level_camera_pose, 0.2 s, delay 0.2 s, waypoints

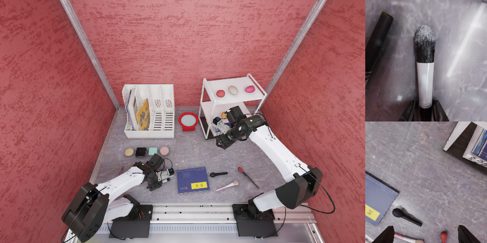R 214 666 410, -22 94 27, 76 0 65, 68. L -136 871 256, 17 98 7, 37 1 -93, 20. Camera 884, 0 78 63, 100 0 0
R554667353478594527576500565068 L466718314517598507537501407020

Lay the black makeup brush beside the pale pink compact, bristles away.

R554667353478594526576500564068 L465713313516598506537500407000
